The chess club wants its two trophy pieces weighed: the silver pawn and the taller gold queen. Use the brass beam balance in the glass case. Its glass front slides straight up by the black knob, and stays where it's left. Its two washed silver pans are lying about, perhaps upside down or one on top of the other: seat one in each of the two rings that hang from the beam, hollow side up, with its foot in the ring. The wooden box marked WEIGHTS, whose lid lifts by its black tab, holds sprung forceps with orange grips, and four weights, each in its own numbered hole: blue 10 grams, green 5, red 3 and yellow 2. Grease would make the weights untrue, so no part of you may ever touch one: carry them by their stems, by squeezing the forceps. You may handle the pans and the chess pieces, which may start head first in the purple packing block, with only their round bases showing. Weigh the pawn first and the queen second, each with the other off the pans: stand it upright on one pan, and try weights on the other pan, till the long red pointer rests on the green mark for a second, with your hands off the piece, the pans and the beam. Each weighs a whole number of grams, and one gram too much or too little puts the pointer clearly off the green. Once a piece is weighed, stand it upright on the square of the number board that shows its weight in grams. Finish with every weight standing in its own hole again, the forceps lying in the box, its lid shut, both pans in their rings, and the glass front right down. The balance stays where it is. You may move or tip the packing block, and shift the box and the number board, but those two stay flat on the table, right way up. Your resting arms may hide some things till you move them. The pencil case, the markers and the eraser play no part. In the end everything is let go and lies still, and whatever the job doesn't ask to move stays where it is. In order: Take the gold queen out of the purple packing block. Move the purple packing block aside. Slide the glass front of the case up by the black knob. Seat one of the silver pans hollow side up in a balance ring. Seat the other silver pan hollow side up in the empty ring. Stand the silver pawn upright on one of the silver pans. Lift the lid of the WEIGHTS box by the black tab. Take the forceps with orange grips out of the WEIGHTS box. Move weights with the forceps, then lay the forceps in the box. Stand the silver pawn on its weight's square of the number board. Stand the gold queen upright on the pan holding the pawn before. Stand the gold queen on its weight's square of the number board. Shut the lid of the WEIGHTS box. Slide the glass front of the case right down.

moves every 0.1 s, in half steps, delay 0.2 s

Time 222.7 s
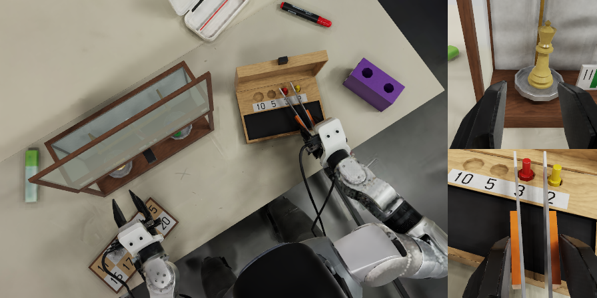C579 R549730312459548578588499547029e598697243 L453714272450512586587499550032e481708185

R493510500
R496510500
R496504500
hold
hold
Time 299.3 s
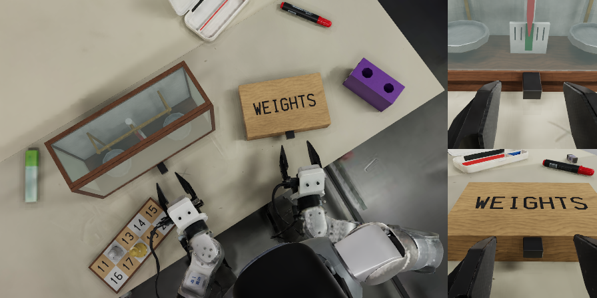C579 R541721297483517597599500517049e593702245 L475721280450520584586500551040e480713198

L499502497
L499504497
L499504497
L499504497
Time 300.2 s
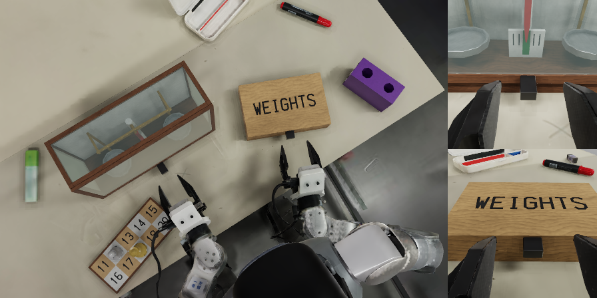C579 R541721297483517597599500517049e593702245 L476721279450521584586499551040e479712197

hold
hold
hold
hold
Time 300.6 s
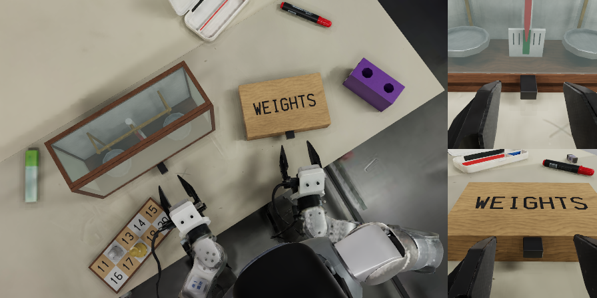C579 R541721297483517597599500517049e593702245 L475721279450521584586500551040e479712197

hold
hold
hold
hold
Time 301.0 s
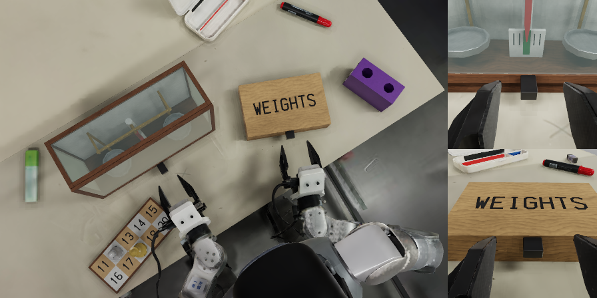C579 R541721297483517597599500517049e593702245 L475721279450520584586500551040e479712197

done
